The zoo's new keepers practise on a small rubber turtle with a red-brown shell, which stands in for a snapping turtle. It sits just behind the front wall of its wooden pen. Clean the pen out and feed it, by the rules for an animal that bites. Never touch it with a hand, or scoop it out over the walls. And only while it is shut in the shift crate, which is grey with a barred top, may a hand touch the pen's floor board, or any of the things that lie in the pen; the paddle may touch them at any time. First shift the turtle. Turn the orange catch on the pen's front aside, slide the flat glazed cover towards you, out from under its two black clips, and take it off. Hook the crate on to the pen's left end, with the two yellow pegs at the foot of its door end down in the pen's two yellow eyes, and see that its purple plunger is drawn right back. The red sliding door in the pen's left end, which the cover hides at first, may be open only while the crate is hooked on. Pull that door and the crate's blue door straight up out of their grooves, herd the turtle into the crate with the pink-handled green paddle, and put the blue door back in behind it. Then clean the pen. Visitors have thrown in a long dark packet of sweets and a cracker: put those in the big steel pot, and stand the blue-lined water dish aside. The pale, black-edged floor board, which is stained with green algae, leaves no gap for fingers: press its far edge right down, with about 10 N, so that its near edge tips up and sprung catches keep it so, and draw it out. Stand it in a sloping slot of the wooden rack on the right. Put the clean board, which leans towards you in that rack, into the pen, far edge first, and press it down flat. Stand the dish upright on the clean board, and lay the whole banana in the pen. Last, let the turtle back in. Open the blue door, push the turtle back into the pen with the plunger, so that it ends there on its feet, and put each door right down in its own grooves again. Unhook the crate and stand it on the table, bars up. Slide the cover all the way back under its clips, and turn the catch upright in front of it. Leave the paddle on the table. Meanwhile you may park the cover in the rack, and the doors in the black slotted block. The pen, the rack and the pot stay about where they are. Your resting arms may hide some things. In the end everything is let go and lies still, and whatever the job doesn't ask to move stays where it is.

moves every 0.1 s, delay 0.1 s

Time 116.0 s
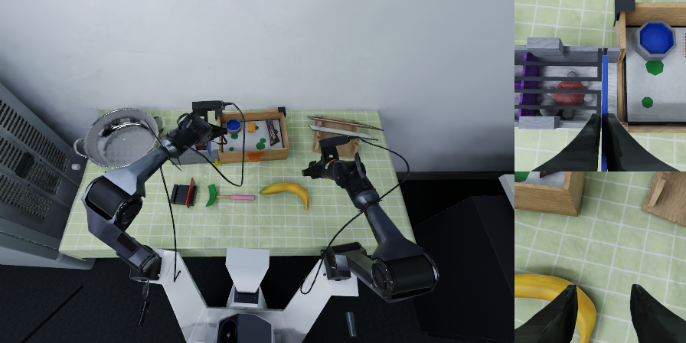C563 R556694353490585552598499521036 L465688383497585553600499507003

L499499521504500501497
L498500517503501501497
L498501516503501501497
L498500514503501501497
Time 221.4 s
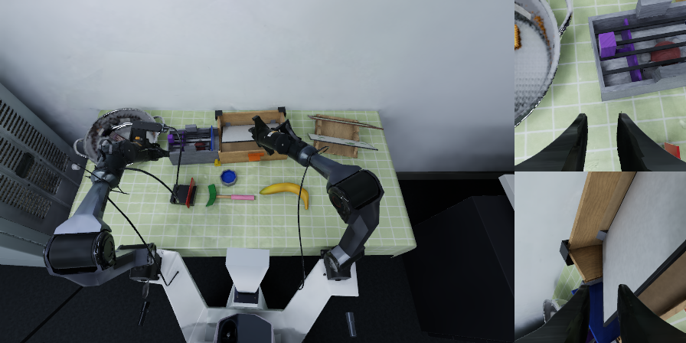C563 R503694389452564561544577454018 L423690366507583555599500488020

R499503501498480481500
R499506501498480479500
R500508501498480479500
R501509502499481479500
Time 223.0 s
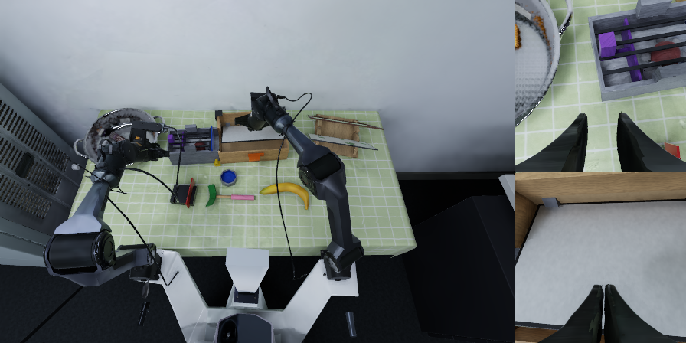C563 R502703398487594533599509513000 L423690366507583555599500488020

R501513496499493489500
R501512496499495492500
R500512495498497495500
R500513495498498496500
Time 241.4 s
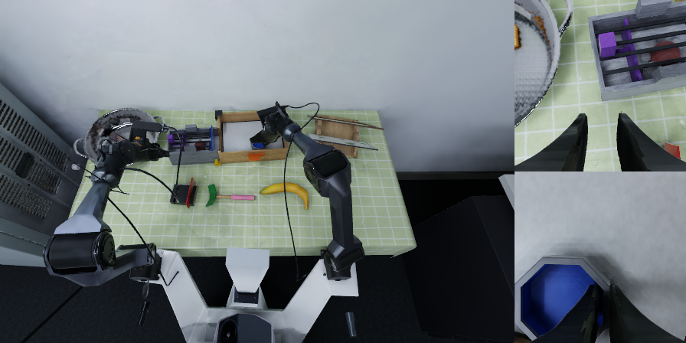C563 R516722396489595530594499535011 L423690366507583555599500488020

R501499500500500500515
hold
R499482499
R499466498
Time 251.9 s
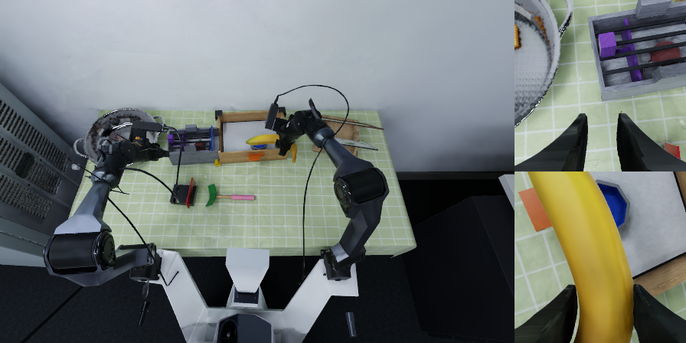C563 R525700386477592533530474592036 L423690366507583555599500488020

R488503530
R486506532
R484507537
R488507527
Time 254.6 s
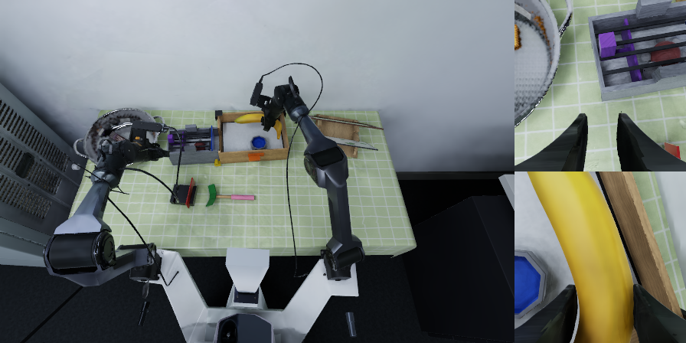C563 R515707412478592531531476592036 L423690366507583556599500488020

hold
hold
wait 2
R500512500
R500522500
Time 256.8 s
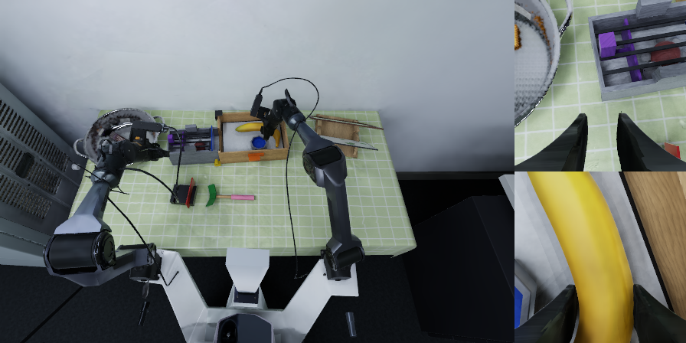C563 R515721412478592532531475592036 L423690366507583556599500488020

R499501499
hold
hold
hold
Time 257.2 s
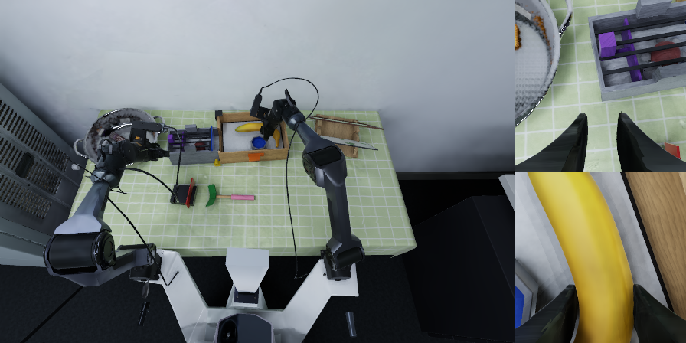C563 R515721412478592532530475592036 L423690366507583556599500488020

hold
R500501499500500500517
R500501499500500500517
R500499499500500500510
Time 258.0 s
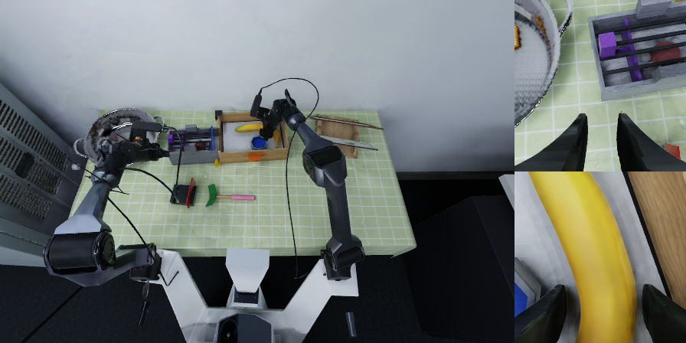C563 R514720412477592531530476593052 L423690366507583556599500488020

R501465499
R502466500
R503467499500501499500
R504468499500502500500
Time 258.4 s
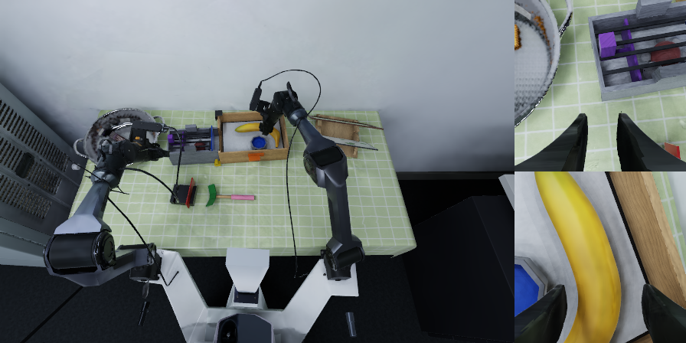C563 R514711412476592531530477593052 L423690366507583556599500488020

R507471498500505501468
R510473498500507502468
R516477498500512506482
R522480498499517508500
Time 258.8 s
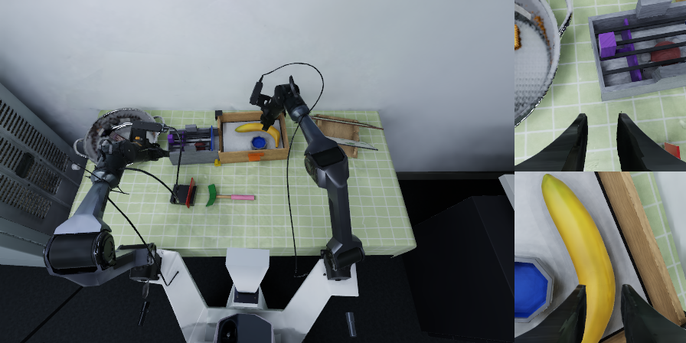C563 R515704411476592531535479591021 L423690366507583556599500488020

R525483498499521511500
R525485499499523513500
R524484499499523514500
R524484499499523514500
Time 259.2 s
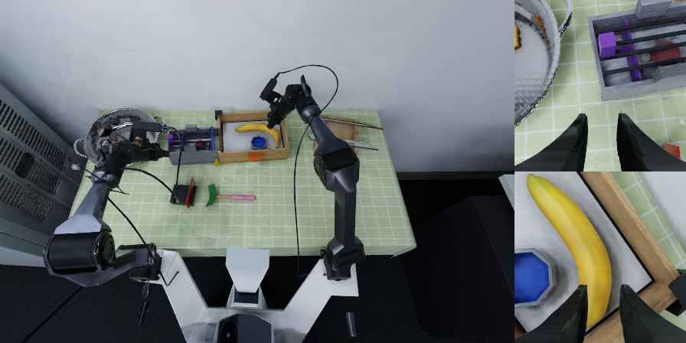C563 R522701409473590534557487581021 L423690366507583556599500488020

R524483499499524514500
R524484499499524513500
R525484499499524513500
R525484498499523513500
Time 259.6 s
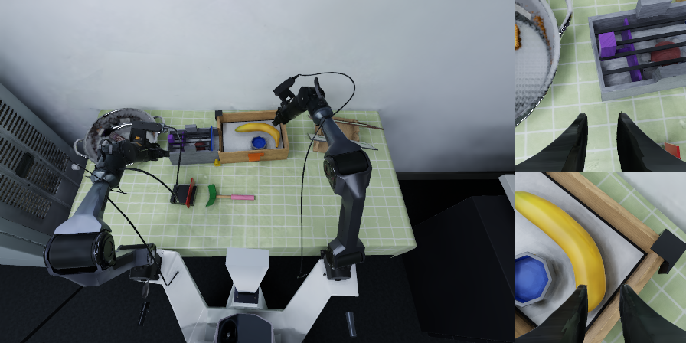C563 R529698407470588538577499564021 L423690366507583556599500488020

R525484498499523514500
R525484498499523514500
R525484499499524514500
R525484499499524513500
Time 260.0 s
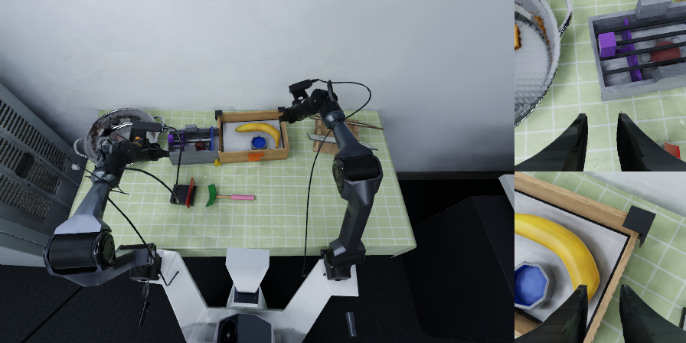C563 R537694405468585543590512543021 L423690366507583556599500488020

R525485498499524513500
R525485498499523513500
R525486498499523513500
R526486498499523513500
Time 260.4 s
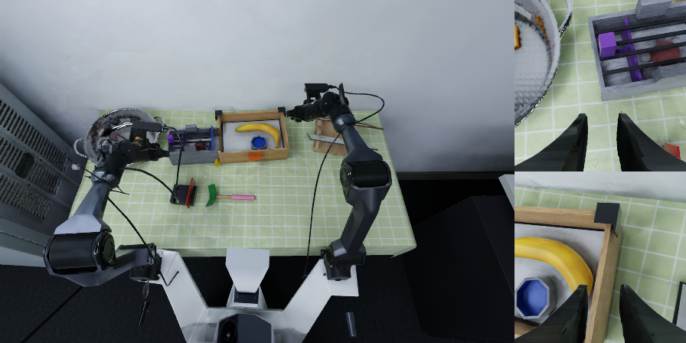C563 R544691404468582548595526518021 L423690366507583556599500488020

R526487497499524513500
R526487497499524513500
R526488497499524513500
R526489498499523513500
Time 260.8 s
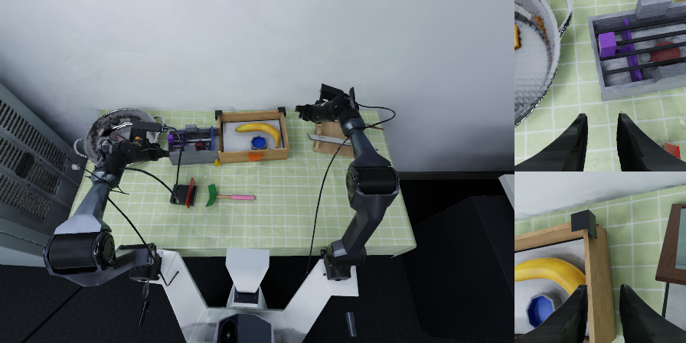C563 R551689402470579553592539492021 L423690366507583556599500488020

R526491498499523513500
R526491497499523513500
R526492496499523513500
R527492496499524512500
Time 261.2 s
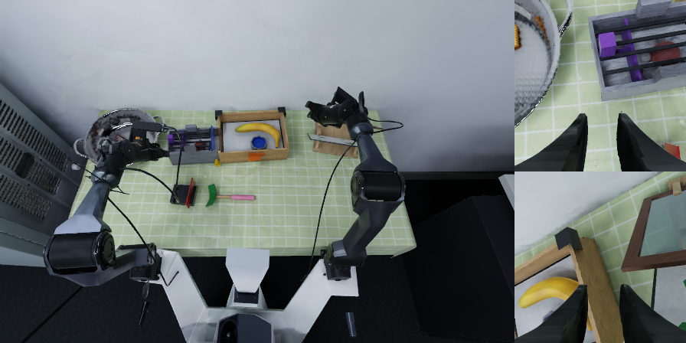C563 R558688401473577557581551469021 L423690366507583556599500488020

R527493497499524512500
R527493497499523512500
R527494496499523512500
R527494496499523512500
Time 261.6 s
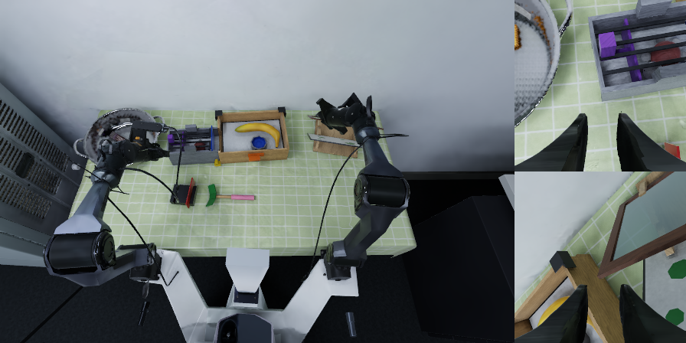C563 R565688399478576561562559449021 L423690366507583556599500488020

R527493496499523512500
R527493496499523512500
R528493495499523512500
R528494495498523511500
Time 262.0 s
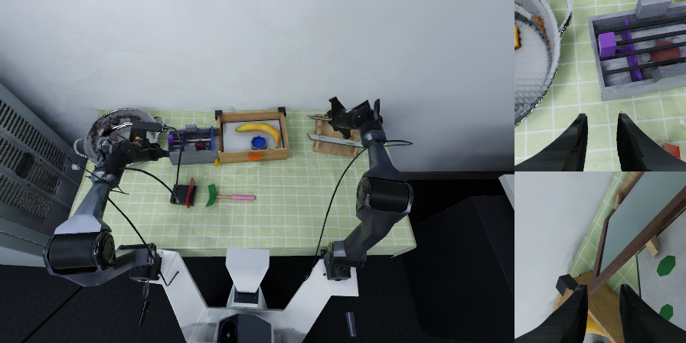C563 R572687398482575563537565434021 L423690366507583556599500488020

R529495495498523511500
R529495495498523511500
R528495494498522510500 L512502508500499500500
R527495493498521510500 L524504516499497500500
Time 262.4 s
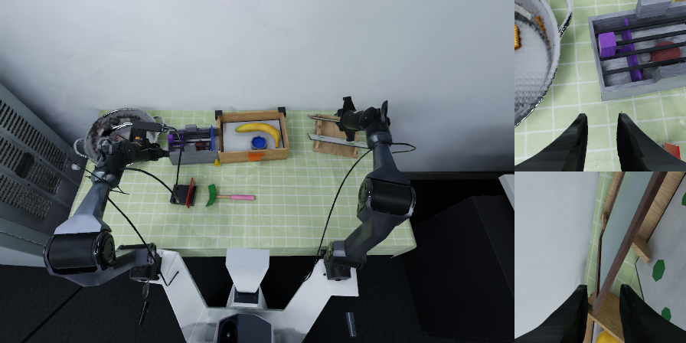C563 R580686396488576564510565425021 L425690366508583555599499488020

R520496495499515507500 L522504517499497500500
R516497495499511505500 L523505521498495500500
R513497496499509503500 L527505523498495500500
R513498496499509503500 L533506527498494500500
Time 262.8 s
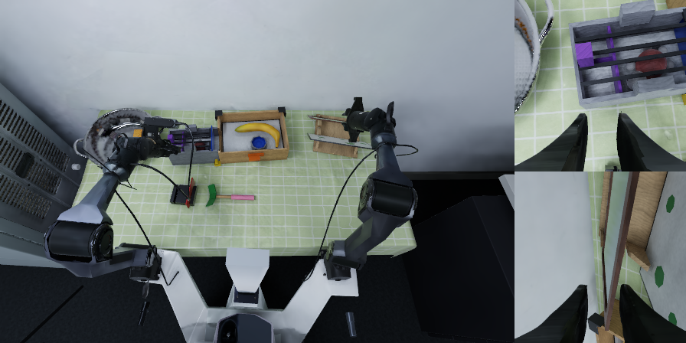C563 R584686396492576565493564424021 L434692372506584554600499491020

R511498496499507502500 L523505520498496500500
R509499497499504501500 L524506519498495500500
R507502498499503500500 L527507520497495500500
R507504498 L533509523496494500500
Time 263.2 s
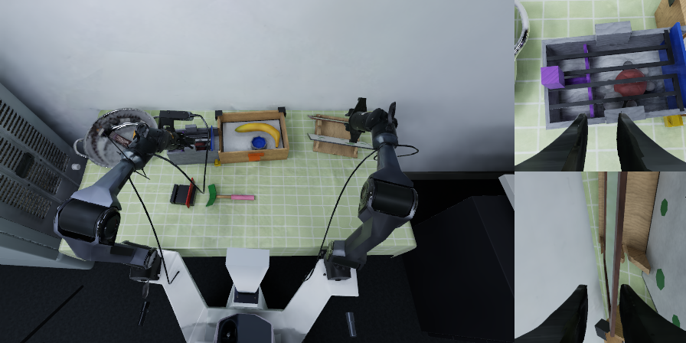C563 R586686395493576564486563424021 L443693379504585553600498496020

R506504498 L523507517497496501500
R506506499499502499500 L523508517497496501500
R506506500 L524507517497495501500
R507507500 L525507518496495501500
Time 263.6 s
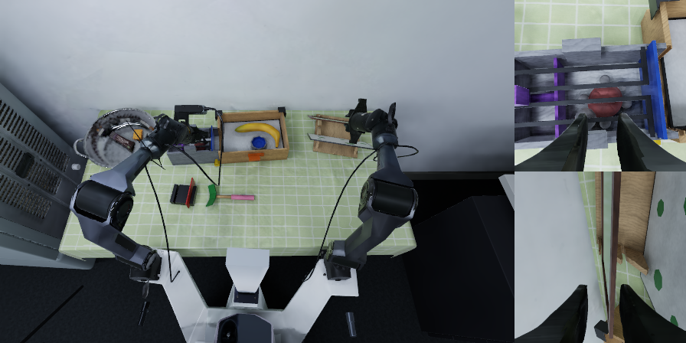C563 R586687395494577564485563423021 L452695385501586550600498501020

R506507500 L522507515497496501500
R506505500 L513506510497497501500
R506506501 L510505509498497501500
R506507501 L509505508498498502500
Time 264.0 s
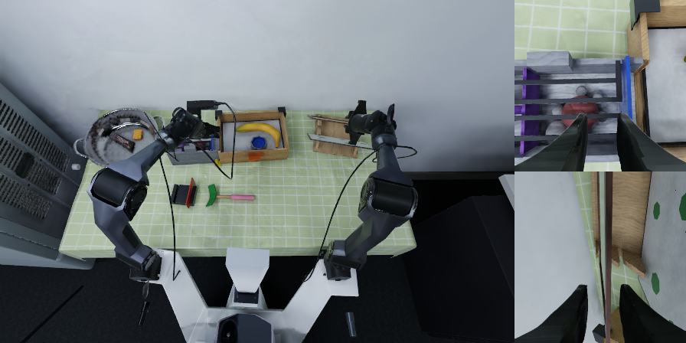C563 R587689395494577564484562423021 L459697389500588548600498504020

R505508502 L509504508498498502500
R505507502 L508504506
R505506502 L506504505
R505506501 L506504505499498501500
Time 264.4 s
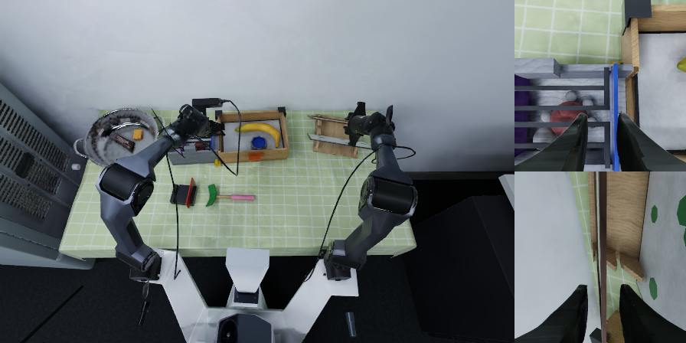C563 R587692395494577563485562423021 L462698391499588547600498506020

R504506501 L506504505
R504505501 L506503505
R505503501 L503503503
R504502501 L501502502
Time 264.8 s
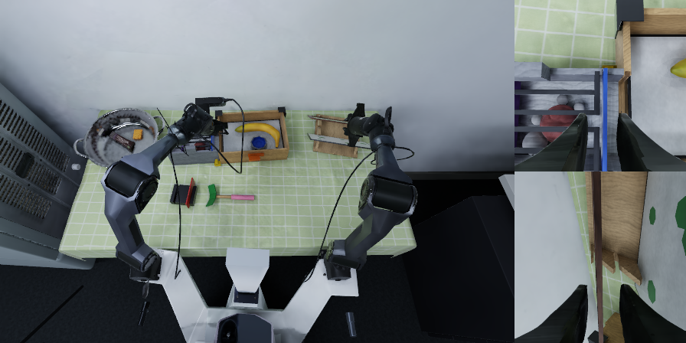C563 R587693395494577563485562423021 L464698393499588547600498507020

R504501501 L499502501
R504501500 L499502501
R504501500 L498502501
R504501500 L498503500
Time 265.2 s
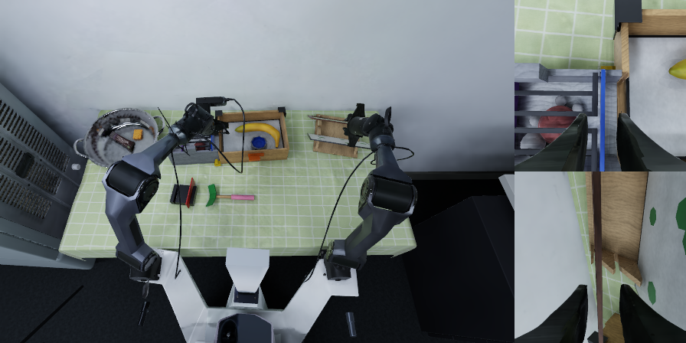C563 R587693395495577564485562423021 L464698393498588547600498507020

R503500500 L499502500
hold
hold
hold
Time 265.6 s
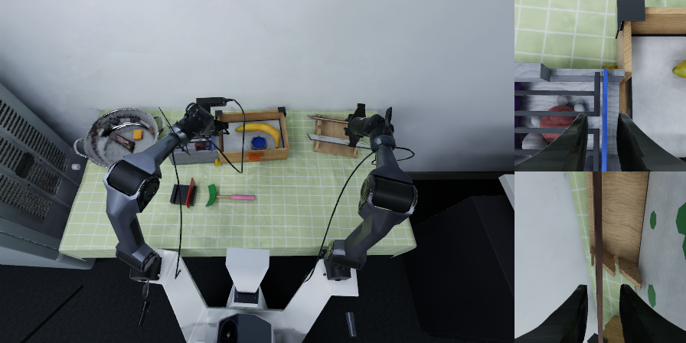C563 R588693395495577564485563423021 L464699393497588547600499507020

hold
L500508500
L501515500
L501518500
L502518500
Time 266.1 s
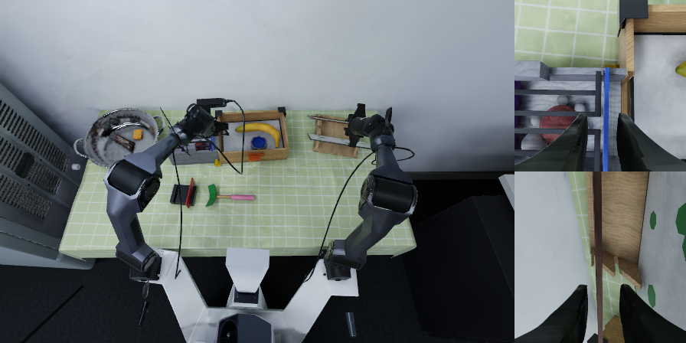C563 R588693395495577564485563423021 L464702393496589546600500508020

L502515500
L502512500
L502511500
L501511500
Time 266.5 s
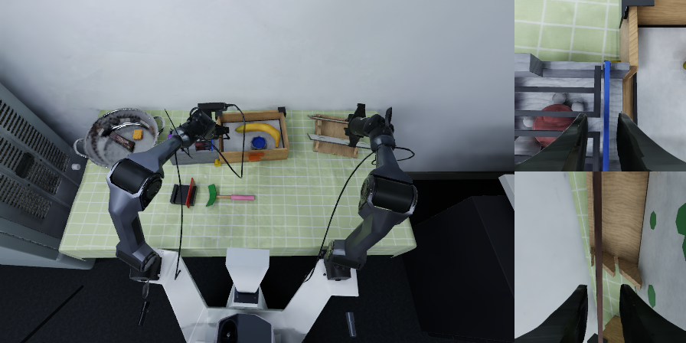C563 R588693395495577564485563423021 L464705393496589546600500508020

L501511500
L501511500
L501508500
L501505500
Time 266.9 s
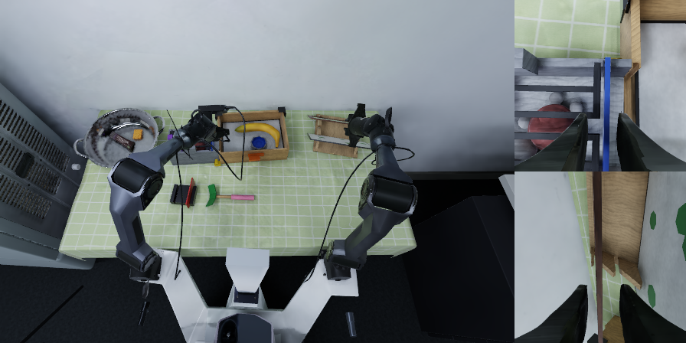C563 R588693395495577564485563423021 L464708393496589546600500508020

L501503500
L501503500
L501502500
hold
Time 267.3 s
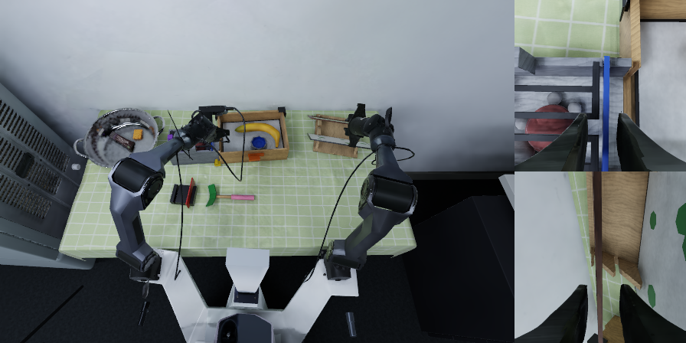C563 R588693395495577564485563423021 L464709393497588547600500507020

hold
hold
L500500500499500500480
L500500500499500500480
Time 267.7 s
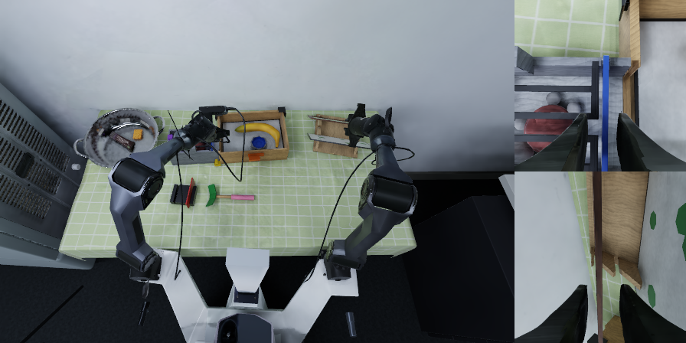C563 R588693395495577564485563423021 L464709393497588547600499507007

L500500500499500500492
hold
hold
hold
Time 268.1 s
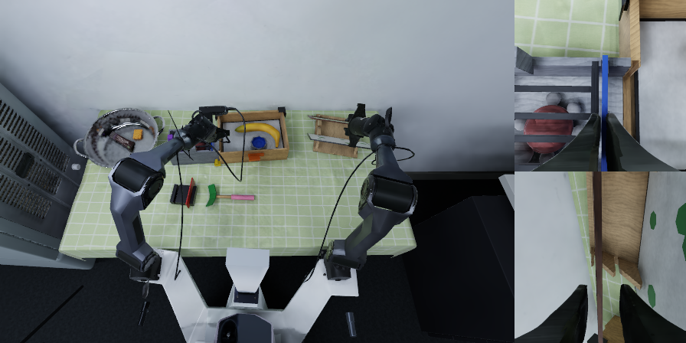C563 R588693395495577564485563423021 L464709393497588547600500507003

L499485499
L499470499
L499456499
L499446498
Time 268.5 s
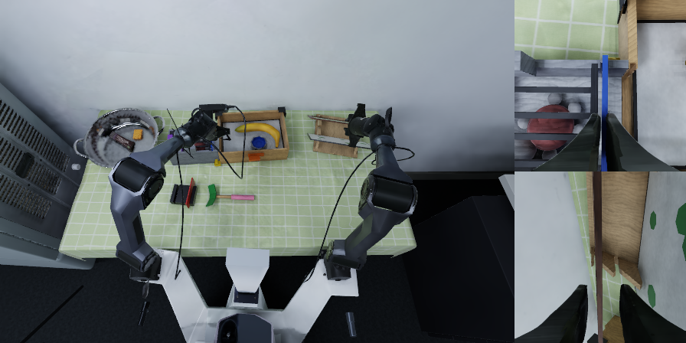C563 R588693395495577564485563423021 L465704393496589545600501507003

L499450497
L499457496
L499469490
L500476484
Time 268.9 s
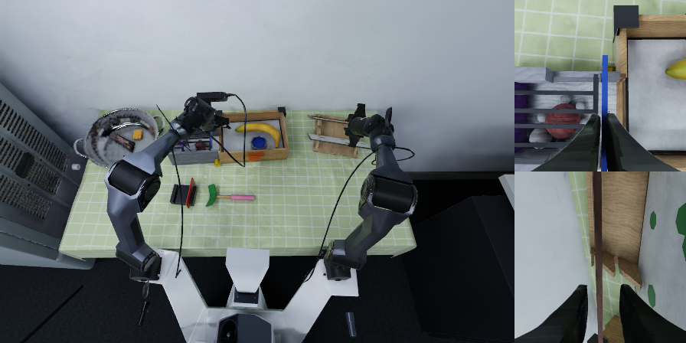C563 R588693395495577564485563423021 L465692393496589545600501507004

L499481473
L498485464
L495491457
L492493456
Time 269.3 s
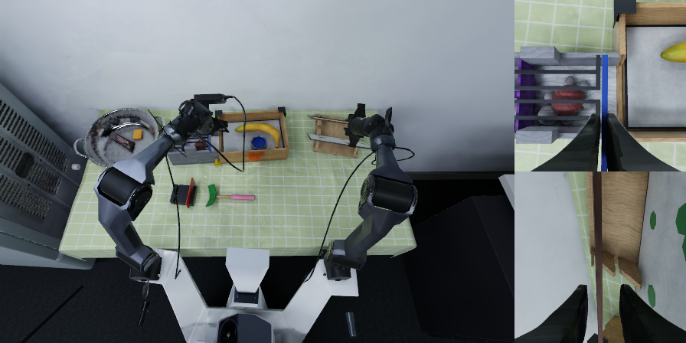C563 R588693395495577564485563423021 L464688382497590544600500507004

L492494460
L489496463503501500497
L485498464503502500497
L482499464503502499497
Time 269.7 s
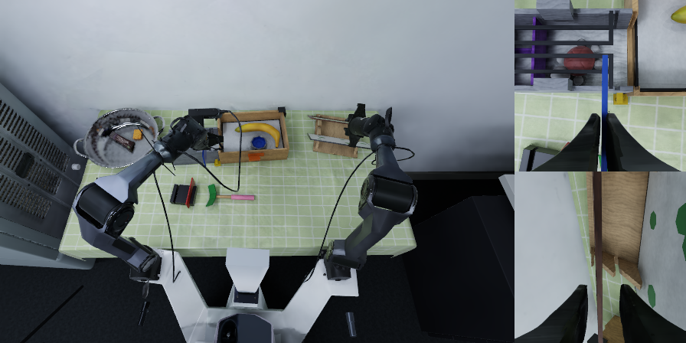C563 R588693395495577564485563423021 L460688368496590543600501506004

L486498473503502499497
L482500477504503499497
L476503478504505499497
L470506475503506500497
